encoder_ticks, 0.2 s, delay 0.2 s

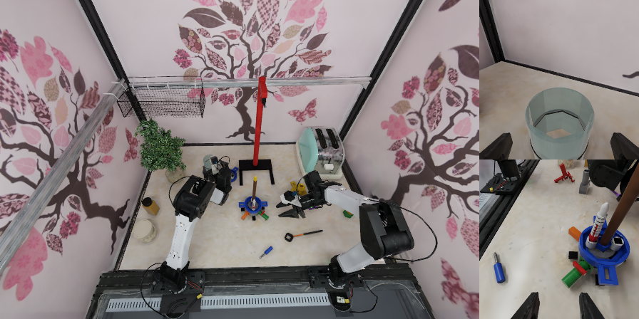R joints 11 91 49 -41 -60 -80, 235 -115 117, -8 87 -49, 100 9 -1, 35. L joints -25 131 64 55 -49 -10, 526 198 81, 90 42 -13, 42 -91 0, 87. Camera -127 63 894, 65 -1 -76, -3 -100 -1
2173,3084,2602,1587,1367,1137,35,1759,3543,2771,2679,1486,1934,87

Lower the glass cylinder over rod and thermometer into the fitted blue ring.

2173,3084,2602,1587,1367,1137,36,1780,3575,2806,2674,1513,1940,88
